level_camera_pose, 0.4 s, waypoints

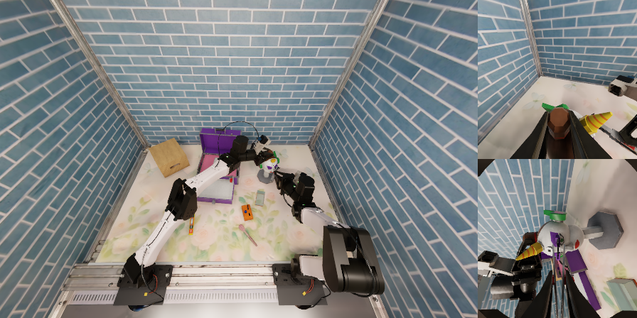R 190 648 444, -40 27 87, 9 96 -26, 19. L 163 605 545, 93 21 32, 33 0 -95, 28. Camera 801, 1 77 64, 100 -1 0
R548662361460527587509596474019 L541651386593521532533500405028

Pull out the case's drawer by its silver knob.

R548661361460526588509596475018 L541651386593521532532500405021
